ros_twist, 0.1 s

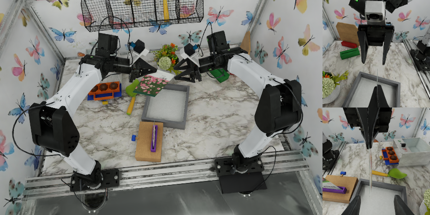R 333 -76 269, 5 94 -33, 100 -6 -3, 49. L 324 22 307, 0 -95 -32, -100 -1 2, 0. Camera -170 22 860, 51 -3 -86, -9 -100 -3

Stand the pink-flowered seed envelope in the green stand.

right_twist: {linear: {x: 0.000, y: 0.076, z: -0.013}, angular: {x: 0.04, y: -0.06, z: 0.00}}
right_gripper: {position: 0.050}
left_twist: {linear: {x: 0.003, y: -0.002, z: -0.002}, angular: {x: 0.00, y: 0.00, z: 0.00}}
left_gripper: {position: 0.000}
